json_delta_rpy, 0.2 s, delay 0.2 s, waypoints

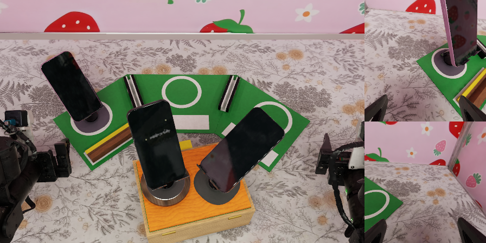R 362 -328 111, 95 -18 -25, -15 -98 14, 96. L 376 299 72, 85 -3 -53, 1 -100 6, 96. Camera 6 7 759, 53 0 -85, 0 -100 0

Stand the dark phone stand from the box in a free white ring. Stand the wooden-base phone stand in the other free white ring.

{"right": {"position": {"x": -22.1, "y": 26.7, "z": 14.7}, "rotation": {"roll": 8.6, "pitch": 1.7, "yaw": 5.2}, "grip": 0.62}, "left": {"position": {"x": -19.9, "y": -24.4, "z": 17.3}, "rotation": {"roll": -5.4, "pitch": -1.6, "yaw": -7.4}, "grip": 0.62}}
